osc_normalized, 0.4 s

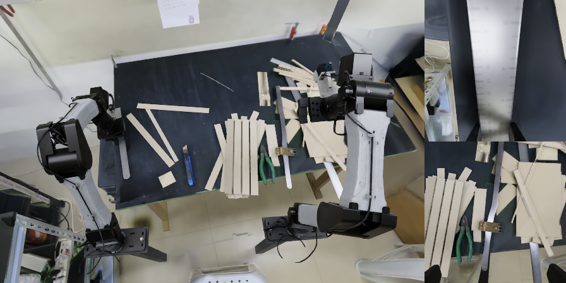R 269 -345 310, 47 0 -88, 2 -100 1, 95. L 394 325 28, 2 -9 -100, 19 -98 9, 26. Camera -128 -24 912, 47 -2 -88, -7 -100 -1

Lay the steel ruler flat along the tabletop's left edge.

[0.000, 0.000, 0.000, 0.000, 0.000, 0.000, -1.00, 0.001, -0.001, 0.000, 0.007, 0.000, 0.006, 0.56]
